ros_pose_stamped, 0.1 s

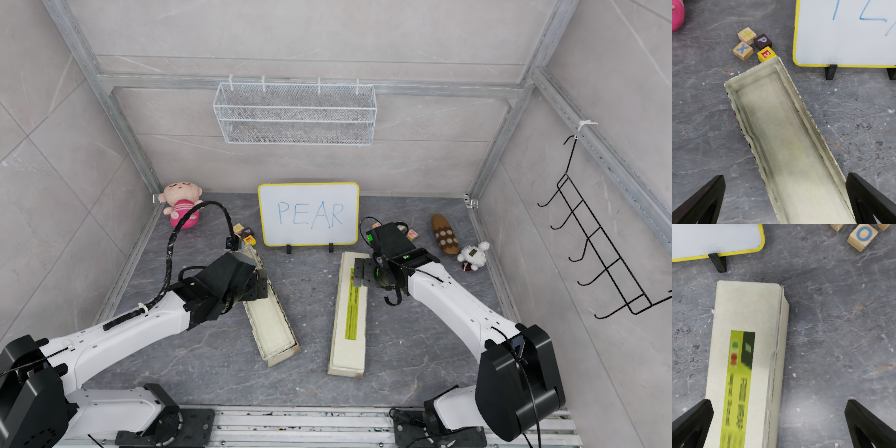R 317 -174 142, 46 9 -88, -2 -99 -11, 93. L 303 165 139, 68 2 -74, 6 -100 2, 93. Camera -119 -53 869, 64 -2 -77, 0 -100 2
right_pose: {position: {x: 0.3171, y: -0.1741, z: 0.1420}, orientation: {x: -0.970, y: 0.021, z: -0.237, w: 0.053}}
right_gripper: {position: 0.0934}
left_pose: {position: {x: 0.3034, y: 0.1654, z: 0.1394}, orientation: {x: -0.931, y: -0.029, z: -0.363, w: 0.001}}
left_gripper: {position: 0.0934}

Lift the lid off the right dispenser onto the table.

right_pose: {position: {x: 0.2962, y: -0.1597, z: 0.1383}, orientation: {x: -0.983, y: 0.042, z: -0.175, w: 0.048}}
left_pose: {position: {x: 0.2908, y: 0.1476, z: 0.1443}, orientation: {x: -0.929, y: -0.048, z: -0.368, w: 0.017}}
